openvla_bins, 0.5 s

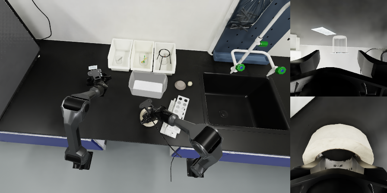R 23 121 958, -25 16 96, -82 49 -29, 51. L -337 -138 1062, -37 -51 77, -92 34 -21, 76. Camera 922, 2 -50 -87

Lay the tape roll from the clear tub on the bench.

128 128 127 128 129 128 197 128 128 128 128 128 128 224
